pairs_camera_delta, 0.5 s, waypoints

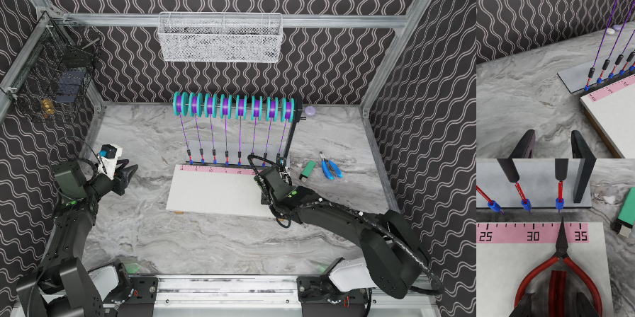R 122 99 935, 3 -12 99, 100 8 -2, 37. L -327 21 868, 45 -47 76, 87 42 -26, 32. Camera 921, 1 -55 -83

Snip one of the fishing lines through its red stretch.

R: position x=+6 y=-5 z=+27 rotation rx=-2.5 ry=+0.5 rz=-0.8 grip=+41 | L: position x=+1 y=+0 z=+0 rotation rx=+0.2 ry=+0.0 rz=+0.1 grip=-1
